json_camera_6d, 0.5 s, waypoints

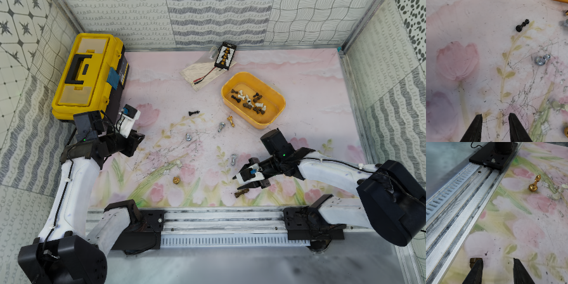R 87 136 772, -79 47 39, -38 -88 29, 30. L -254 -22 772, 33 -23 92, 87 45 -20, 27. Camera 838, -2 -36 -93
{"right": {"position": [0.087, 0.136, 0.772], "rotation": [-0.479, -0.080, -0.874, -0.378, -0.880, 0.288], "gripper": 0.030}, "left": {"position": [-0.254, -0.022, 0.772], "rotation": [0.365, -0.863, -0.350, 0.871, 0.449, -0.199], "gripper": 0.027}}

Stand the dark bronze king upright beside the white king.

{"right": {"position": [0.109, 0.161, 0.775], "rotation": [-0.474, -0.084, -0.876, -0.481, -0.809, 0.338], "gripper": 0.030}, "left": {"position": [-0.254, -0.023, 0.772], "rotation": [0.365, -0.863, -0.350, 0.871, 0.449, -0.199], "gripper": 0.027}}
